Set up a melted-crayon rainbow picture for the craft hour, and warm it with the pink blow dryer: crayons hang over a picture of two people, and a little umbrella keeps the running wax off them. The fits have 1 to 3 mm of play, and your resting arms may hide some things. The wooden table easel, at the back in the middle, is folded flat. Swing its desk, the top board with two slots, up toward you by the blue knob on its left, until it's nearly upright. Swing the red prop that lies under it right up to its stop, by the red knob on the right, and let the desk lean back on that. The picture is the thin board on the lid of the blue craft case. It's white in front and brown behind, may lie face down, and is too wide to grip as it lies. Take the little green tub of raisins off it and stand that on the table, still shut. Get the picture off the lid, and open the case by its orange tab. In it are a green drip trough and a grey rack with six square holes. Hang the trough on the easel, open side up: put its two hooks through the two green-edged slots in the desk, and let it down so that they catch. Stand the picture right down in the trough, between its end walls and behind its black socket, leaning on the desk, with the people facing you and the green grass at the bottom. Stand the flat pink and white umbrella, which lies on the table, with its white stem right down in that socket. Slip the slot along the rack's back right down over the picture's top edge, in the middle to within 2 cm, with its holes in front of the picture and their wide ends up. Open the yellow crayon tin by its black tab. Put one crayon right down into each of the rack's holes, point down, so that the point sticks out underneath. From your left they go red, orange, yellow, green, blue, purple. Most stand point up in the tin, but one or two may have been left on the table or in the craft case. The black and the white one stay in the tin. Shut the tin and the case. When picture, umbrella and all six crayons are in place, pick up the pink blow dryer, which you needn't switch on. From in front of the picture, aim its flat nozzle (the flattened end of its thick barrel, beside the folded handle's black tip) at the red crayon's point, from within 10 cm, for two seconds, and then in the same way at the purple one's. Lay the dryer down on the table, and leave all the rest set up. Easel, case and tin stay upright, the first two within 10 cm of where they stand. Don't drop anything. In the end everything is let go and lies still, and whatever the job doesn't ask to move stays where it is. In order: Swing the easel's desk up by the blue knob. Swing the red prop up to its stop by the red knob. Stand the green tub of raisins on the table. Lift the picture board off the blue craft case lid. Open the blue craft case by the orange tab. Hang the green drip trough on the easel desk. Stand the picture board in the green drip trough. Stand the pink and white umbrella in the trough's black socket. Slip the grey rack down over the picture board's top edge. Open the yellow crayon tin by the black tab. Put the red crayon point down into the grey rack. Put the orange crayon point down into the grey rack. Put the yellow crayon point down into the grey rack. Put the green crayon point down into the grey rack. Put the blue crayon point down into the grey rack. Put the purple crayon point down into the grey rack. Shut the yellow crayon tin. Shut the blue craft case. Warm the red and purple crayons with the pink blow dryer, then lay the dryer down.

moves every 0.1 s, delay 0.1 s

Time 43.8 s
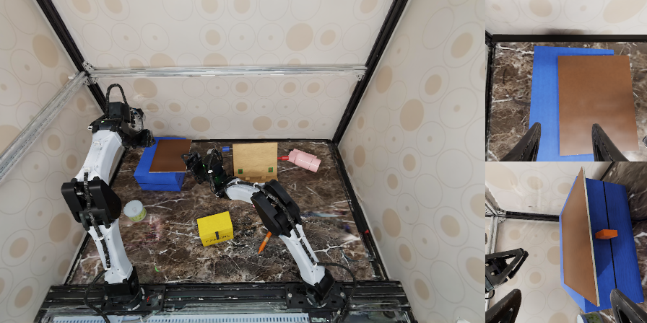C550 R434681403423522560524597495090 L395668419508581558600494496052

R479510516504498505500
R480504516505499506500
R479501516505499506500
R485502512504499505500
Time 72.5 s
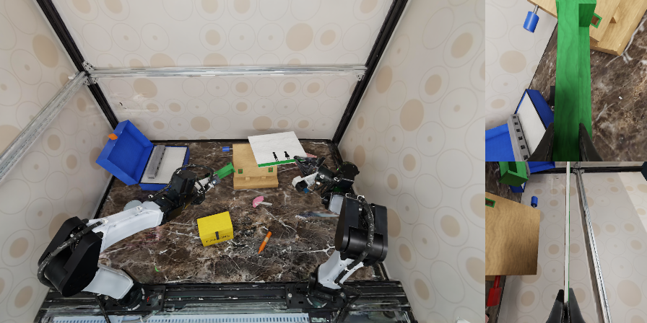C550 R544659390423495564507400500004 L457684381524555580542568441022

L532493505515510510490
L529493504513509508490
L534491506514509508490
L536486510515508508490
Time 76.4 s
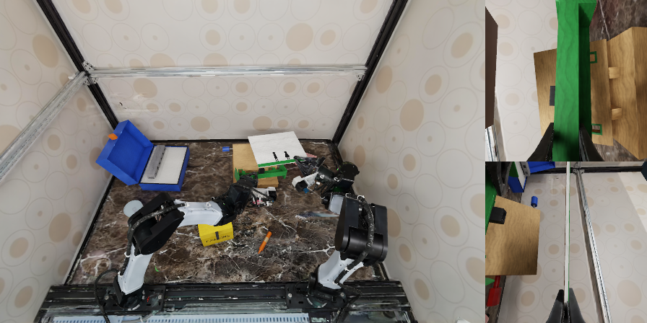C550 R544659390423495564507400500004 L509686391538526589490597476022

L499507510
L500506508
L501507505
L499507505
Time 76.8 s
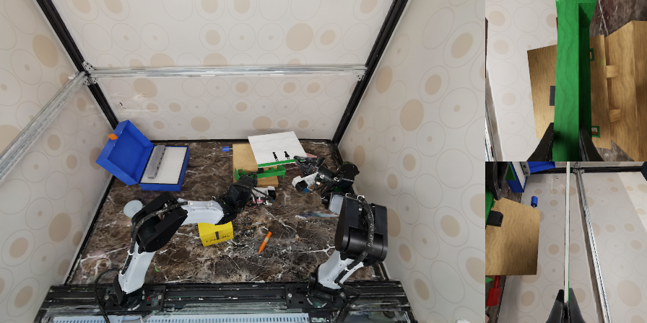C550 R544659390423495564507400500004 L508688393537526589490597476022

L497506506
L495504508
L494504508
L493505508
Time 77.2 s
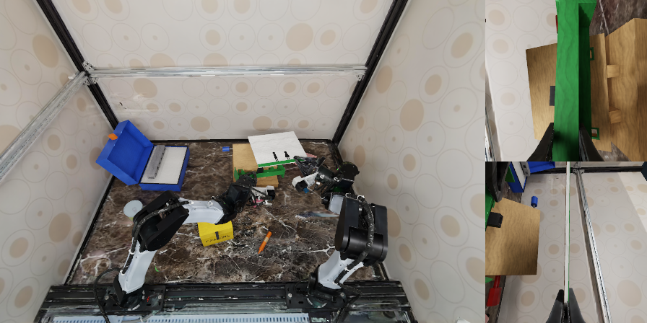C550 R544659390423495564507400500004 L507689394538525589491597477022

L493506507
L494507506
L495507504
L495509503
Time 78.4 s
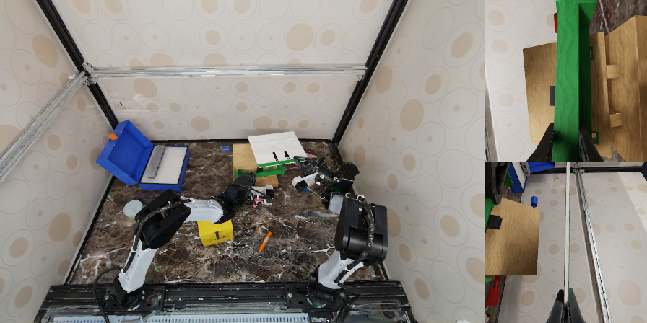C550 R544659390423495564507400500004 L507691396539524589492597477022

L497514497
L497515497
L496516497
L496515498
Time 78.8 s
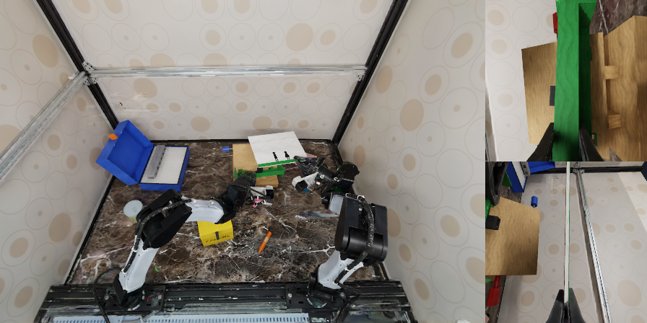C550 R544659390423495564507400500004 L508691396539524589492597478022

L495514498
L495514498
L495513498
L495513498
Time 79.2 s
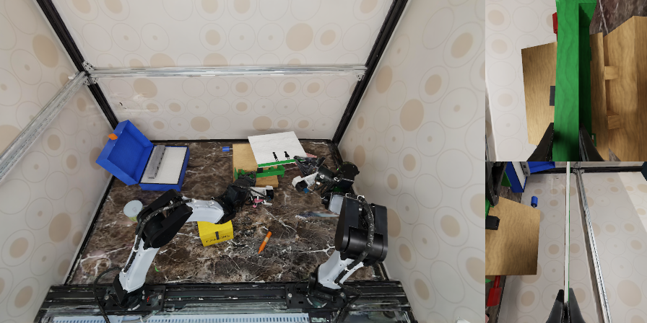C550 R544659390423495564507400500004 L508692396539523589493597478022

L495513498
L496512499
L498507499
L498505499
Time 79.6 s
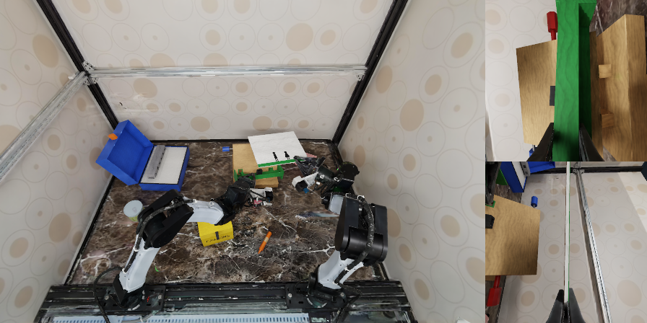C550 R544659390423495564507400500004 L507694395539524589492597477022

L498503499
L498503500
L498503499
L499503499
L499503499
L499503499
L498503499
L498503499
L498503500
L499502499
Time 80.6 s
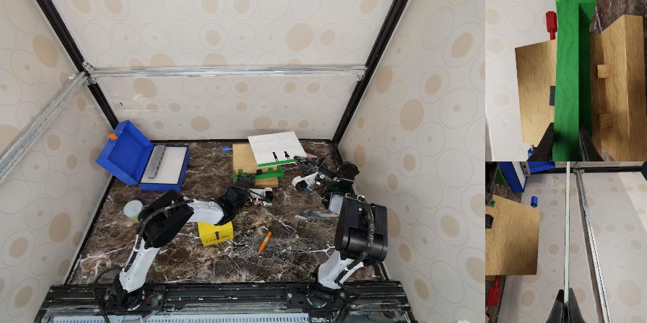C550 R544659390423495564507400500004 L507694395539524589493597477022

L499502499
L499502499
L499502500
L499502500
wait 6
L498502502
L497503504499500500490
L497504504498500500490
L497505505
L497505506496501499490
L497504508495501499490
L497502509494502498490
L498500508493503498490
L498500508493505497490
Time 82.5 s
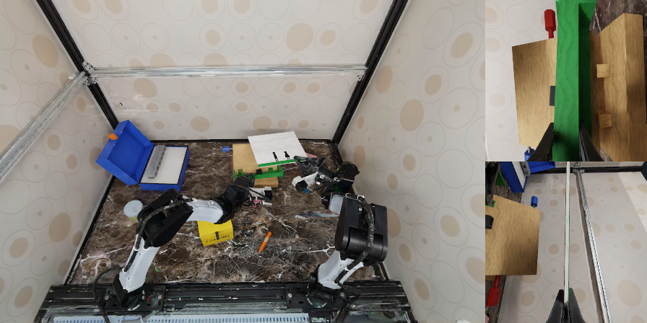C550 R544659390423495564507400500004 L506695397540527588494596474022

L497500509493506496490
L497501509493507495490
L496501509494507495490
L496501509494508495490
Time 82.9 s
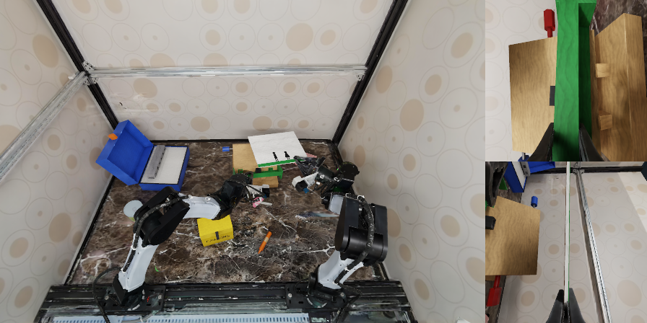C550 R544659390423495564507400500004 L506695398545530584495595469022

L496501509494508494490
L496501508495508494490
L497501508495507495490
L497501507496506495490
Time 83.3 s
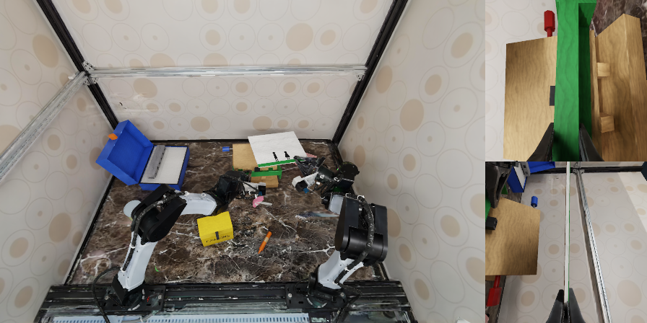C550 R544659390423495564507400500004 L504696401552531580497594466022

L497502506496506496490
L498502506497505496490
L498503506497505496490
L496503507497505496490
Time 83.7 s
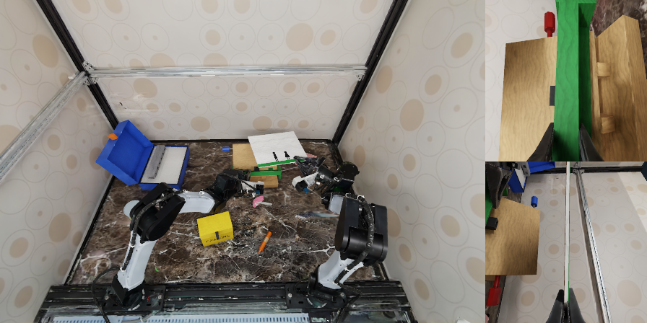C550 R544659390423495564507400500004 L504696401555531577497593464022

L496504508497506495490
L496504507497505496490
L497504507497504496490
L498505506497503495490
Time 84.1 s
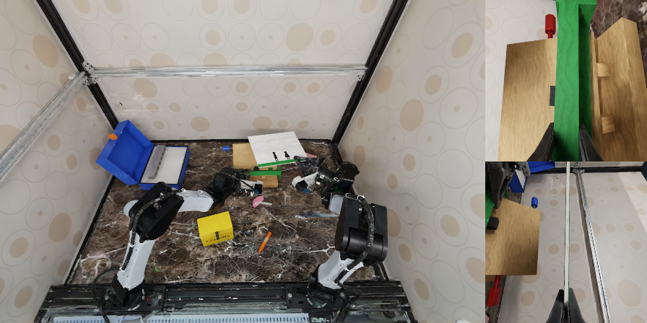C550 R544659390423495564507400500004 L504696402558532575497593463022

L498507505497502494490
L498508504496501494490
L499509503496500493490
L499510503495499492490
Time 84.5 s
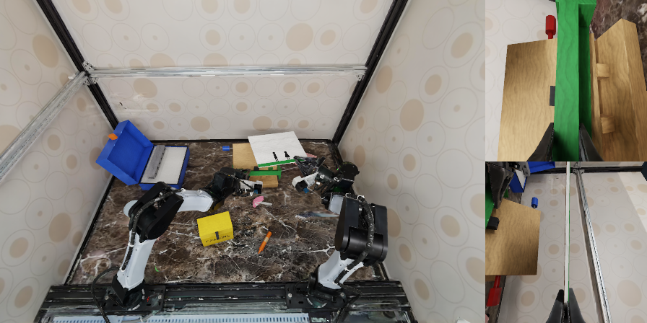C550 R544659390423495564507400500004 L504696402558531575498593463022

L498510502495499492490
L499509503496500493490
L499509503497500494490
L500508503498500495490
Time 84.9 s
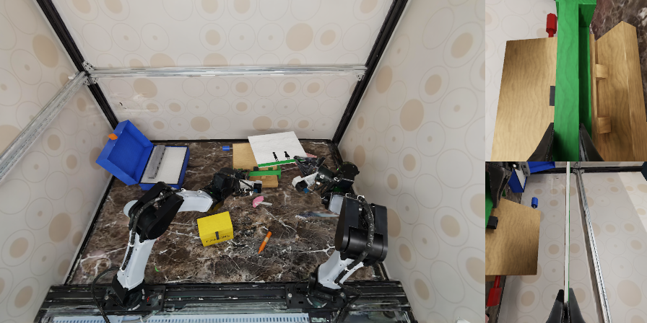C550 R544659390423495564507400500004 L503696401558532575502592460022

L500508503498500496490
L499508503498501496490
L500508503498500496490
L500507502498500497490
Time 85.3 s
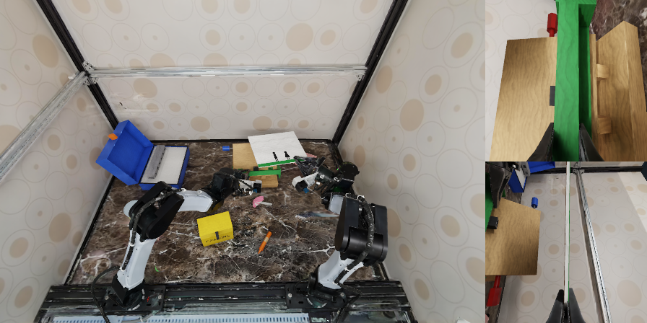C550 R544659390423495564507400500004 L503696402559530575503592460022

L501506500498500497490
L501505499497500498490
L501505500497499498490
L500505500497499498490
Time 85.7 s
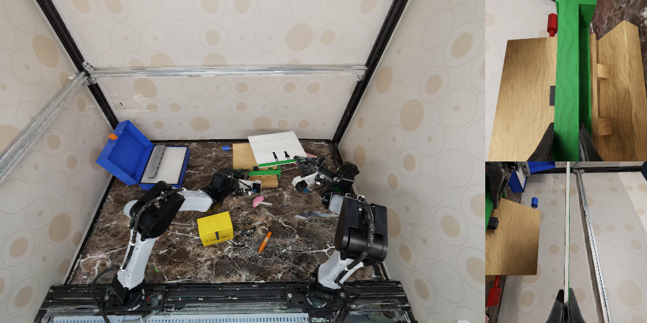C550 R544659390423495564507400500004 L503697402560530574503592461022

L500505500497499498490
L500505500497499498490
L500505500497499498490
L500505500497499498490
L500505500497499498490
L500505500497499498490
L500504499497499498490
L499504502495499499490
L499504505493499499490
L499504508492499499490
L499504509491499500490
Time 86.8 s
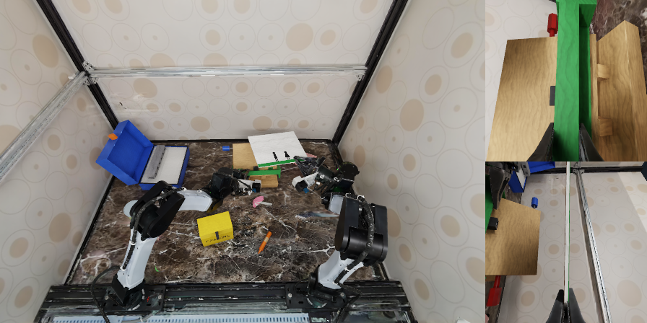C550 R544659390423495564507400500004 L503697403561530574503591460022

L500503509491499501490
L500502508492499502490
L499499509494500503490
L499498510495500504490
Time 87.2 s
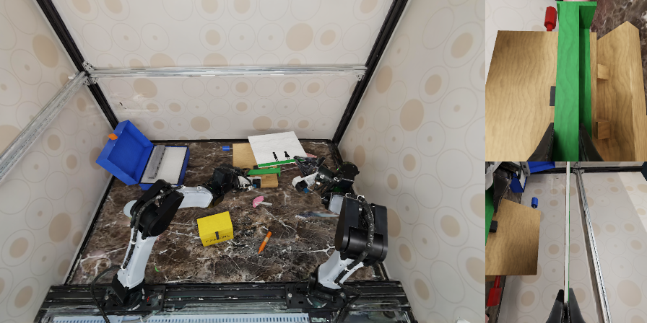C550 R544659390423495564507400500004 L503698405560536571507587451022

L498498509497501504490
L498498507500501505490
L498499505502501505490
L498499505502501505490
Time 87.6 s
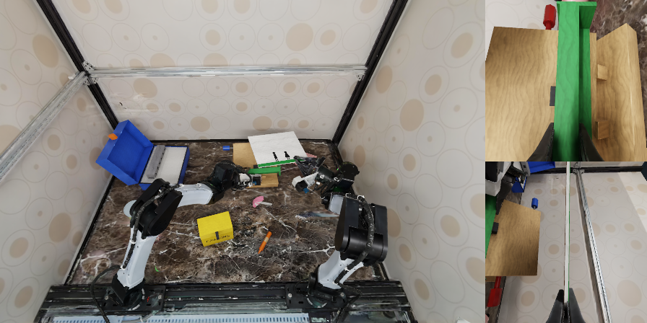C550 R544659390423495564507400500004 L504698406561539569507584446022

L499500503502501505490
L500502500502501505490
L500502500503501505490
L500503498503501505490
L500504497502501505490
L500504497502501505490
L500504497502501505490
L500504497502501505490
L500505497502501505490
L500504497502501505490
L500504497502501505490
L500504497502501505490
L499504498502501504490
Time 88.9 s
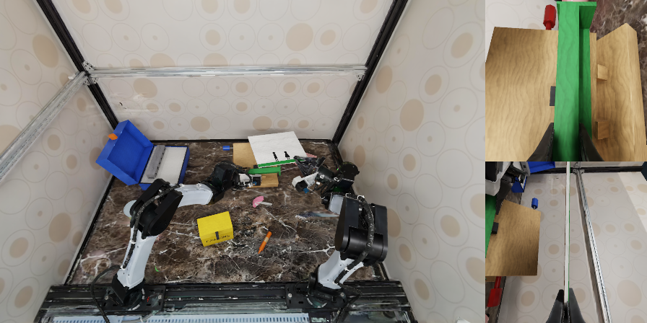C550 R544659390423495564507400500004 L504698406561539569507584447022

L498504499501501504490
L498503499500500503490
L499503499
L499503499
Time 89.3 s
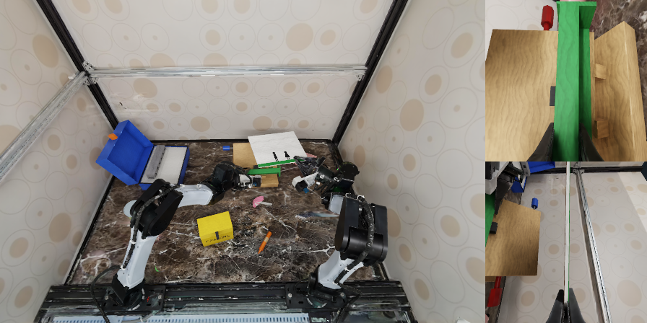C550 R544659390423495564507400500004 L504699405561539569505585448022

L498502500
L498501500
L498501500
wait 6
L499501500500500501521
L499501500500500501521
L500499500500500500515
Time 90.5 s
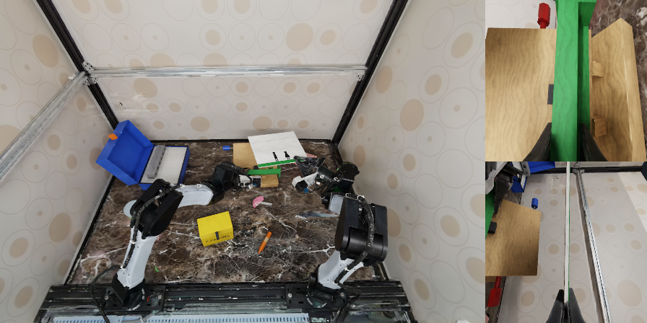C550 R544659390423495564507400500004 L503701405559542569502585447033

L504490501502501497500
L504490501502501497500
L504490501502501497500
L504490501502501497500
L504491501502501497500
L496485492502501497500
L488480484502501497500
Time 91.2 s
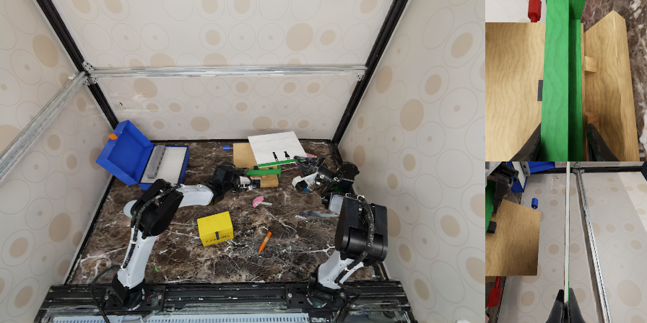C550 R544659390423495564507400500004 L502702405558543569501585447041

L480472479499500494500
L477464478496499491500
L481456487492499484500
L487449495490498478500
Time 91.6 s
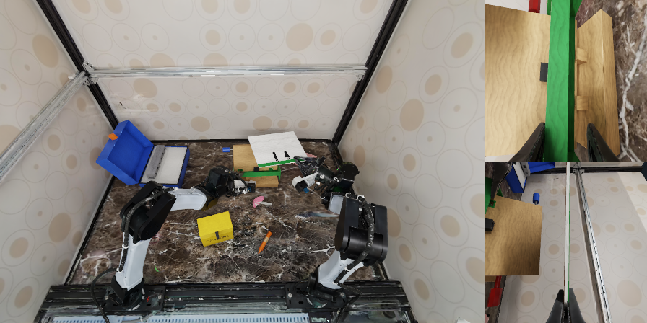C550 R544659390423495564507400500004 L496701398558545568504582443041

L492444500488498474500
L495439501488498472500
L497436500488499471500
L497433501488500471500
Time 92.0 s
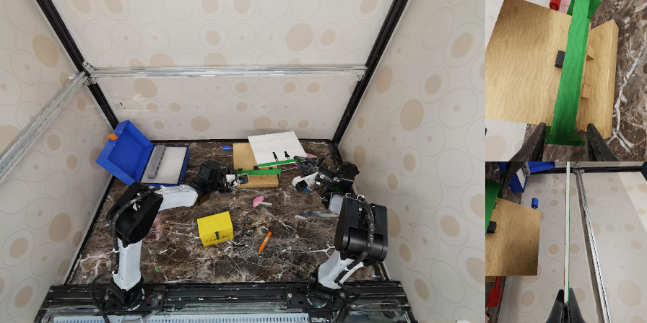C550 R544659390423495564507400500004 L490695398561546564520569431041

L498430501488500470500
L498427502489500470500
L499424502489500470500
L498423501489500471500
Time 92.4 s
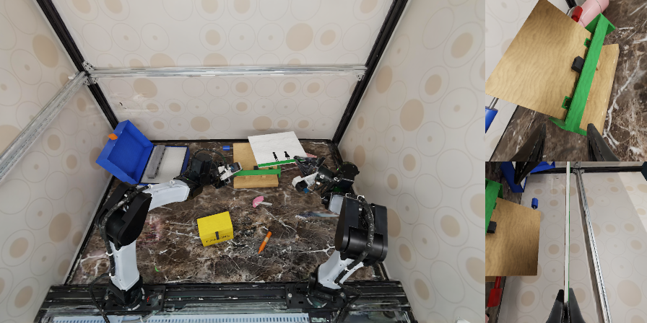C550 R544659390423495564507400500004 L487688398567545559537548421041

L497423501489501471500
L496424500488501472500
L496425499488501472500
L496425498487502473500
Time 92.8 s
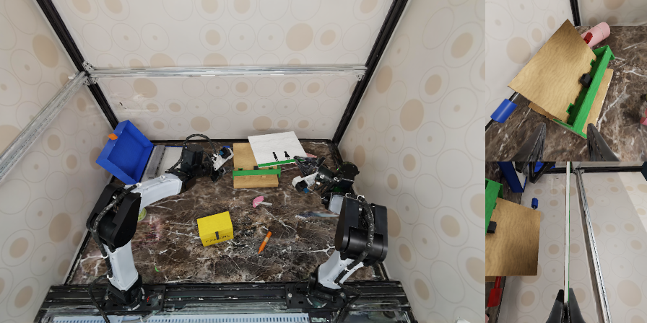C550 R544659390423495564507400500004 L484676399574540554550520416041

L495424497487502474495
L494423496487503474495
L493423495487503475500
L493424494487504475500
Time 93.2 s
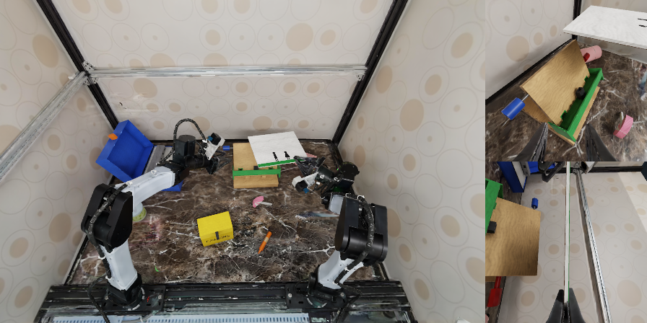C550 R544659390423495564507400500004 L481668400580536549554495416037

L492424493486504476500
L492424492486505477500
L491425491486505478500
L491426490486505478500
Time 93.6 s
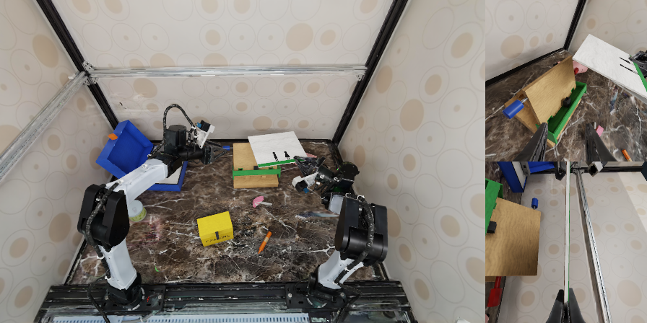C550 R544659390423495564507400500004 L478657401585530543551466421037

L491429489485506479500
L491430489484507480500
L490431489484508481500
L490436490483508482500
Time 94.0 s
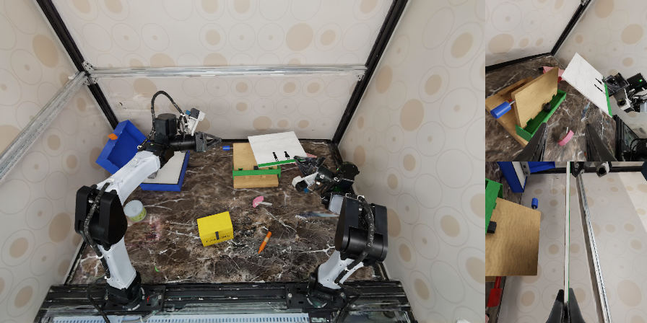C550 R544659390423495564507400500004 L474643401590523537543442431037

L490445491481509484500
L491451492479509485500
L490453492478510486495
L489452490478510486495
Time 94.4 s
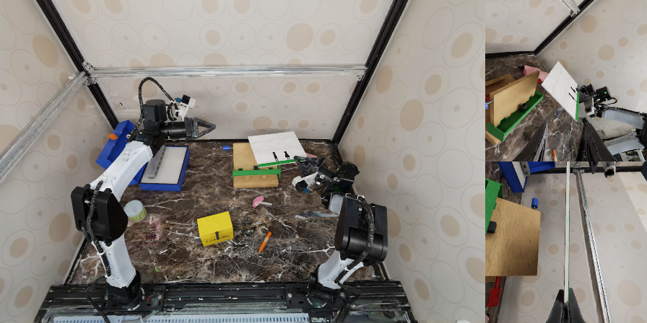C550 R544659390423495564507400500004 L471630402594516529530422445037

R491490498503500500498 L490452489479510487500
R481480496506499500498 L490454489480511488500
R473470494510499500498 L494464489488509492500
R468460492513499499498 L497474488494507495500
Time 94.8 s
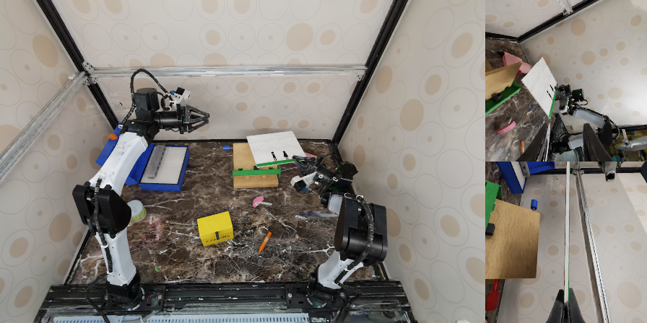C550 R541658389422494563507400499004 L468620402597511520518409464033

R472459492513501500498 L499482488499505497500
R474459493513502501498 L500482490503504497500
R475459495513502501498 L499481492506503498500
R477461496513502501498 L499481492507503498500
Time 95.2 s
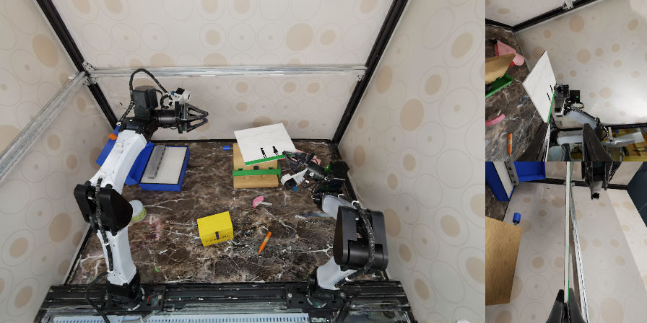C550 R531648387420488559507401489004 L467619401598510517515405472033

R477458496514502502498 L499481493508502498500
R479457496514502502498 L499485495507502499500
R482459496514503503498 L499489497506501499500
R486461497513503502498 L499491497505500499500
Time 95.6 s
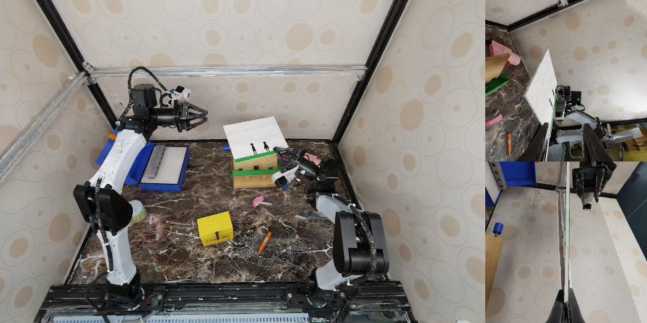C550 R522641385419483556508402482004 L467616400599508515513406469033

R493468498511504502498 L499497499
R494470498511503502498
R495473497510503502498 L499498498
R494472497510502502498 L499497497
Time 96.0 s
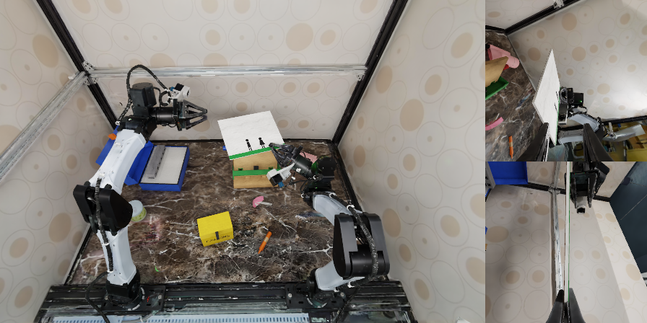C550 R518636385419479555510403477004 L467615400599507515512407465033

R494472497510502502498 L499497497
R495473497510503502498 L500497497
R496474497509503502498 L500497498
R496475496509503502498
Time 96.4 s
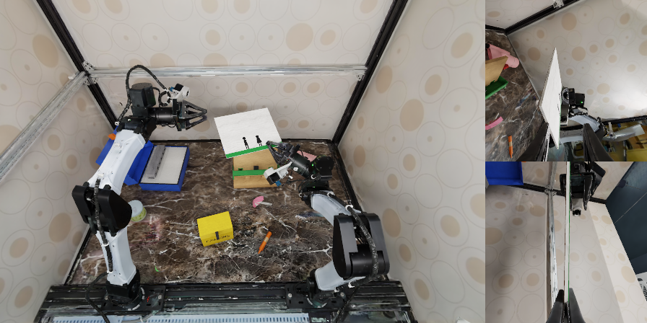C550 R516633385419476554511404474004 L467614399599507515512407465033

R497474497509503502498
R499476497509503502498 L500502502
R500477497508503501498 L500502502
R502479497508503501498 L500502502
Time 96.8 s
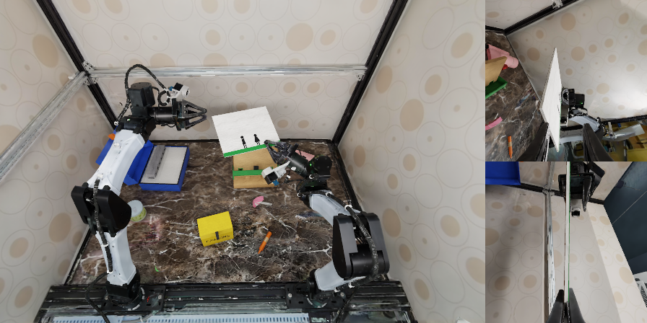C550 R514632385419475553512404473004 L467614399599507515512407465033

R502479497507502501498 L500502502
R502480497507502501498 L500502502
R501480496507502501498 L500502501
R501483497506502501498 L500502501
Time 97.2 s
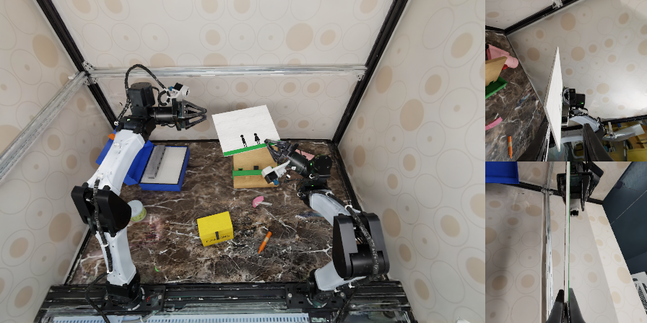C550 R514630385419474553511405471004 L467614399599507515512407465033

R501488497505502501498
R500494499
hold
hold
